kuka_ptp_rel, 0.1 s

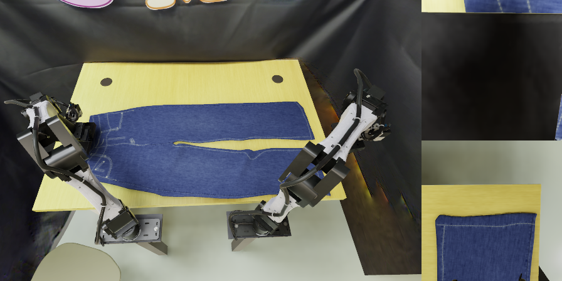R joints -47 92 90 -74 14 42, 201 -498 212, -1 -33 -94, -100 -1 1, 39. L joints 37 116 92 -58 8 37, 346 463 77, 18 -2 -98, 0 -100 2, 79. Camera -156 -31 877, 51 -3 -86, -4 -100 2

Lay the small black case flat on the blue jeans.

R: GRIP(40.1)
L: PTP_REL {A1 -1.48, A2 -1.24, A3 -1.63, A4 0.48, A5 -0.15, A6 -1.36}
L: GRIP(60.4)
